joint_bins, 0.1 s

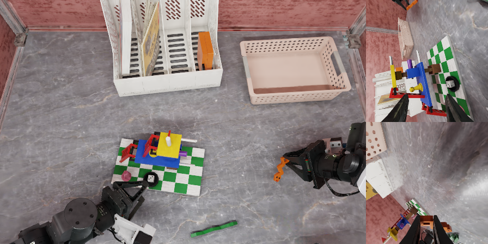R joints -18 77 39 -38 -41 45, 262 -274 80, 37 56 -74, -71 -34 -62, 17. L joints -52 32 12 -7 -4 79, 161 100 125, 58 -68 -46, -41 25 -88, 51. Camera 12 -6 847, 42 1 -91, 2 -100 -1

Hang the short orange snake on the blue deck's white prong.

135 125 120 142 118 118 0 128 128 128 128 128 128 144
